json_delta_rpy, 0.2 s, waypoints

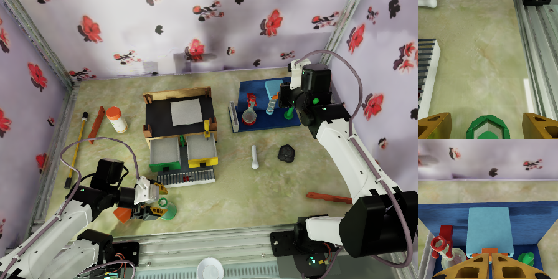R 410 -285 258, 86 3 -50, 4 -100 1, 0. L 126 115 101, -1 -87 -49, -100 1 1, 50. Camera -117 -19 841, 52 -2 -85, -7 -100 -2

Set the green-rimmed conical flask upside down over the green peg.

{"left": {"position": {"x": -1.1, "y": 0.4, "z": -6.1}, "rotation": {"roll": 0.7, "pitch": -0.2, "yaw": 0.6}}}
